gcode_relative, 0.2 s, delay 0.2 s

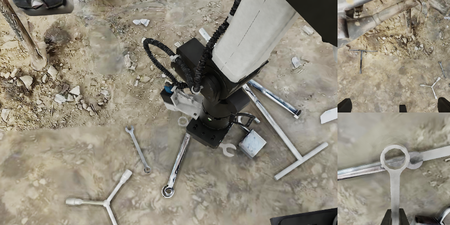R 233 -145 54, -2 -1 -100, 74 -68 -1, 8. L 273 321 509, 47 -1 -88, -3 -100 0, 94. Camera 0 -5 698, 42 -9 -90, -15 -99 3

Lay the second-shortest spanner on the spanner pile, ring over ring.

T1 G91 G1 X-7.4 Y11.1 Z1.1 A-0.3 B-0.1 C19.0 S0.0
T2 G91 G1 X0.0 Y0.0 Z0.0 A0.0 B0.0 C0.0 S94.0
